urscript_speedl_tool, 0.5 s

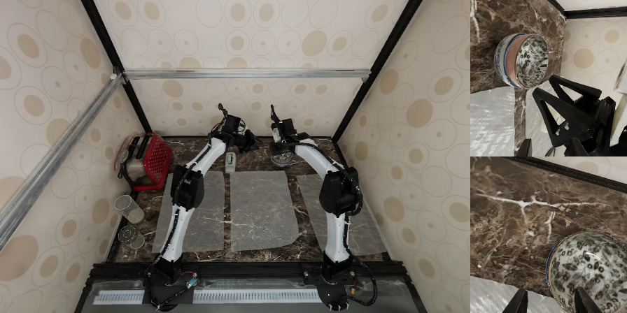R 204 735 652, -13 81 57, 96 -4 28, 37. L 114 684 631, 84 48 23, 47 -87 10, 31. Camera 881, 0 77 63, 100 0 0

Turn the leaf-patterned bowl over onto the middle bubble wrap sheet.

speedl(in_tool([-0.031, -0.002, 0.091, -0.03, 0.03, -0.02]), a=5) # right
rq_move(159) # right
speedl(in_tool([0.000, 0.000, 0.000, 0.00, 0.00, 0.00]), a=5) # left
rq_move(170) # left
